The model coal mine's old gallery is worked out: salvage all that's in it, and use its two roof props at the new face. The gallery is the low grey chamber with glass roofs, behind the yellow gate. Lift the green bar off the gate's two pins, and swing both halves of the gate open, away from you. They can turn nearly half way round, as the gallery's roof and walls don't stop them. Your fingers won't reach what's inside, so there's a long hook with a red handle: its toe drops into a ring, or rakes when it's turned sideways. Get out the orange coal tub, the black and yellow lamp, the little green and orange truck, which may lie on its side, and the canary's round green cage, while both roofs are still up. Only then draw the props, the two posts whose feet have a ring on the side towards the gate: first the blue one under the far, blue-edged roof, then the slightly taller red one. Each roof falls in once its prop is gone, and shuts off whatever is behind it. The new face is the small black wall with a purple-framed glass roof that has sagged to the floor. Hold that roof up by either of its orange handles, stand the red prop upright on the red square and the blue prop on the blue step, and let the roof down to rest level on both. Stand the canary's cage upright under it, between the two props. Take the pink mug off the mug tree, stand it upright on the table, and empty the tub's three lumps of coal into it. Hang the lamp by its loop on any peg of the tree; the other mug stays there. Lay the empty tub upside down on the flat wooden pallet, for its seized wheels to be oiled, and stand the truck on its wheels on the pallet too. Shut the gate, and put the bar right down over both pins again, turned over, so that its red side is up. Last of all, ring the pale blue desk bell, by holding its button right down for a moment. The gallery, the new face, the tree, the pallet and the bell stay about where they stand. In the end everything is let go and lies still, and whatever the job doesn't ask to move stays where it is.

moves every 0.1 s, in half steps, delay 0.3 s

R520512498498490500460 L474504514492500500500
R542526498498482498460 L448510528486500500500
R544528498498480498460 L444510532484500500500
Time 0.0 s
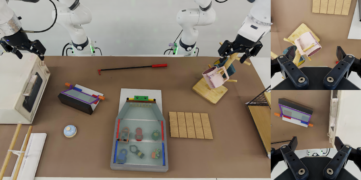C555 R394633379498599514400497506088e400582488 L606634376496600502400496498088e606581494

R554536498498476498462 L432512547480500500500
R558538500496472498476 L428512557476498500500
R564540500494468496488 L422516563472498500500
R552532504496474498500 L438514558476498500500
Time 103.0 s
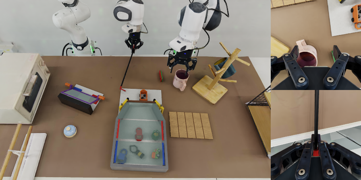C555 R501713479493599486402496520009e412580514 L563678399496598483402500522076e593582522

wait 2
Le500500502
L500502502500498498500e502500500
L500502500500496496500e506498498
L502504498498492492500e510498494
L504506496498490490500e514496488
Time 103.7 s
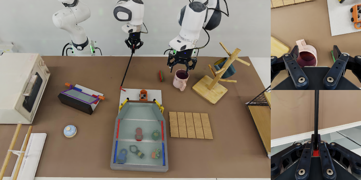C555 R501713479493599486402496520009e412580514 L563678399496598483402500522076e593582523

L506510492496486486500e518494482
L506514486494484482500e522494474
L504518480492482480500e524492466
L498524476490482480500e526492456
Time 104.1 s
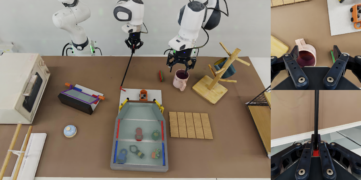C555 R501713479493599486402496520009e412580514 L562677400498598482402501519076e595581523

L492528470488482482500e526492446
L488532466484482482500e524492440
L482534462482484484500e520492434
L476534460480484484500e517494432
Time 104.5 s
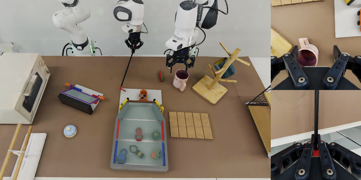C555 R501713479493599486402496520009e412580514 L563678399508597478401511511076e598581521

L470536460476484486500e511496430
L464536458474486488500e505498430
L456536458470488490500e499500428
L450538460470490492500e495500428
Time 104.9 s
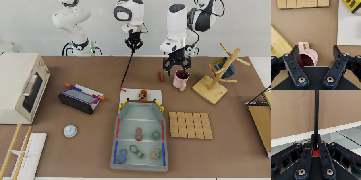C555 R501713479493599486402496520009e412580514 L560681396517594470402518502076e601580516

L444540462468492494500e489502430
L436540464466494498500e483504430
L430542465466498500500e477506432
L426542469466500504500e470508436
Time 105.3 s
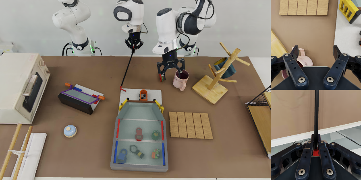C555 R501713479493599486402496520009e412580514 L554685393522588457403522494076e603580509

L422542473468504506500e466508440
L422542477468506508500e462510444
L420542481470506510500e460510448
L422542485472508512500e458512452
